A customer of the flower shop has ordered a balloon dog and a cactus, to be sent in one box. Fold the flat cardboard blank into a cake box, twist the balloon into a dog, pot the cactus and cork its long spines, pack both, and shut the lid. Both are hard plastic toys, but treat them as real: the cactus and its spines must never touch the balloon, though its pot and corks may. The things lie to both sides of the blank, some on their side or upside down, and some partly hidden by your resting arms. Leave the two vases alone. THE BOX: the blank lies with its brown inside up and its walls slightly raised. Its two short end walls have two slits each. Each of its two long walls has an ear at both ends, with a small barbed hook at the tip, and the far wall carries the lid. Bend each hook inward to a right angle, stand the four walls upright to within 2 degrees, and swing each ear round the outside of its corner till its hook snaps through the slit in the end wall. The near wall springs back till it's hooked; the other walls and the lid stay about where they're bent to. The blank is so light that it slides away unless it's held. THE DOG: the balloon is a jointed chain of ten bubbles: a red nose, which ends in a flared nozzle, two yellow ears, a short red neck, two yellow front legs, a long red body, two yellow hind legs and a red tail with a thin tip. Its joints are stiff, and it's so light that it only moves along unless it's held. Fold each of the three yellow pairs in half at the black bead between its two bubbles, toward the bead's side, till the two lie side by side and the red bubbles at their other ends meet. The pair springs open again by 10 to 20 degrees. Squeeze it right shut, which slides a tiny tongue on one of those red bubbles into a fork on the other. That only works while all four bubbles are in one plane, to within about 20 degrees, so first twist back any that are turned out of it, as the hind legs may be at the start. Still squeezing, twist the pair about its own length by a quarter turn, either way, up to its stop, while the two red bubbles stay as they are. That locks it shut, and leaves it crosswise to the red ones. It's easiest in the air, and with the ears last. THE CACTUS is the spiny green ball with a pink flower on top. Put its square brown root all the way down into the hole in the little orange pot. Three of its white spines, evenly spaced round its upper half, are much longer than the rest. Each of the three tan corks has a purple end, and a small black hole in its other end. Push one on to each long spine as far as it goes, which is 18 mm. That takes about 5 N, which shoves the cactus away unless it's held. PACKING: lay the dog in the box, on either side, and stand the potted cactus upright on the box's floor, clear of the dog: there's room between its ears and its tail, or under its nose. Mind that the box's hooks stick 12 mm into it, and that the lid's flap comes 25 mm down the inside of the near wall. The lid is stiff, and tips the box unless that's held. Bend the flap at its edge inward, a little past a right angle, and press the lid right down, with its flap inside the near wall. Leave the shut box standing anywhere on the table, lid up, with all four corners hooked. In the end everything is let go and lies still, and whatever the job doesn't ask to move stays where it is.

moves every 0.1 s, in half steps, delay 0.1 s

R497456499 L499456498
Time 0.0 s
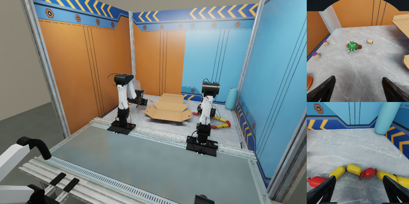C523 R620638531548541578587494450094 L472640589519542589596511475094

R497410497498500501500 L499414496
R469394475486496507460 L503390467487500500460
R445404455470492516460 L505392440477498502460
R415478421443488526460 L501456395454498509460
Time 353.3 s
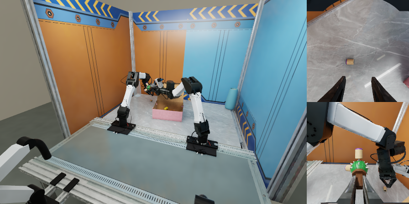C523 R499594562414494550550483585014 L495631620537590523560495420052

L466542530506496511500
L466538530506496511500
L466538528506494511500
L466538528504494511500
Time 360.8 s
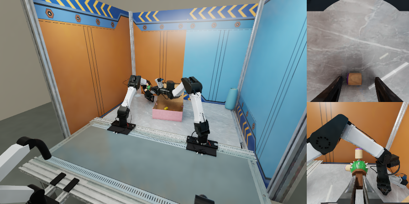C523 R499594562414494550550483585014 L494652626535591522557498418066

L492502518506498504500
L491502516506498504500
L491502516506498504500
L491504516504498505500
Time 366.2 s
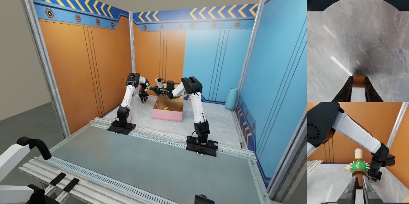C523 R499594562414494550550483585014 L473651613491598516588500547025

L484488497506490504490
L484490497505492502490
L486494497505494502490
L486500497503494503490
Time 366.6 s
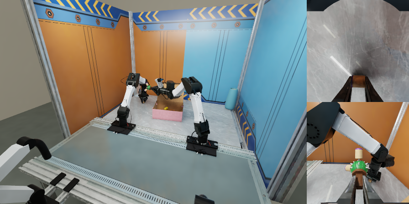C523 R499594562414494550550483585014 L473652613491598516587500549025

L486506497503494503490
L486504497501494504490
L486504497501494504490
L486504497501494504490
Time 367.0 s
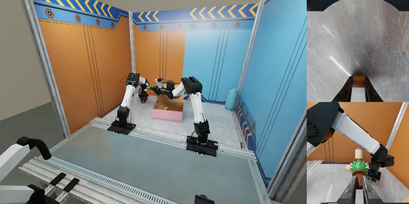C523 R499594562414494550550483585014 L473652613491598517587499549025

L486504497501494504490
L485504495501494504490
L485504495501494504490
L485504495501494504490
L486504497501494504490
L485504495501494504490
L485504495501494504490
L485504495501496504490
L485504495501496504490
L485504495501496504490
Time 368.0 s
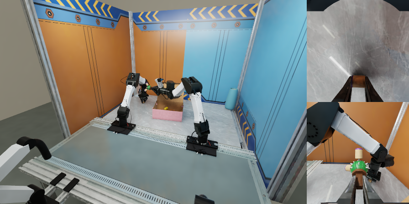C523 R499594562414494550550483585014 L473652613491598518587499550025

L485504495500496504490
L485504495500496504490
L485504495500496504490
L485504495500496504490
L485504495500496504490
L485504493500496504490
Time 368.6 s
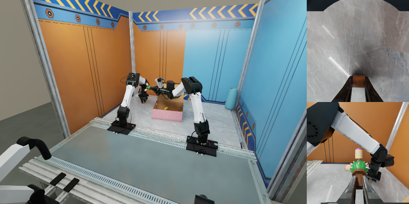C523 R499594562414494550550483585014 L473652613491598519587498550025

L486504490498496505490
L486504490498496505490
L486504490498496505490
L486504490498496505490
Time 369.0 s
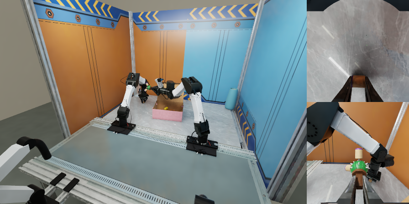C523 R499594562414494550550483585014 L473652613491598519587498550025

L486504490498496505526
L486504490498496505526
L486504490498496505522
L489500493
L491500493
